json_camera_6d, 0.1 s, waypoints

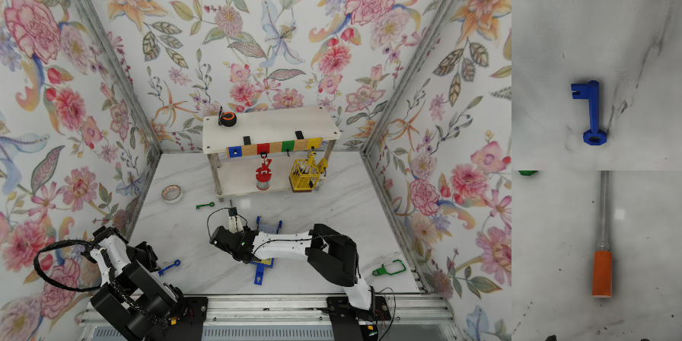R -77 238 865, -16 -8 98, 97 -18 15, 45. L -353 331 774, 25 51 82, -49 -67 56, 36. Camera 878, -1 -64 -77
{"right": {"position": [-0.077, 0.238, 0.865], "rotation": [-0.167, -0.980, -0.106, 0.973, -0.181, 0.145], "gripper": 0.045}, "left": {"position": [-0.353, 0.331, 0.774], "rotation": [-0.834, 0.544, -0.088, -0.494, -0.666, 0.560], "gripper": 0.036}}

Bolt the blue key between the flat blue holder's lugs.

{"right": {"position": [-0.081, 0.235, 0.882], "rotation": [-0.169, -0.980, -0.100, 0.973, -0.183, 0.143], "gripper": 0.044}, "left": {"position": [-0.354, 0.337, 0.792], "rotation": [-0.828, 0.552, -0.099, -0.505, -0.656, 0.561], "gripper": 0.036}}
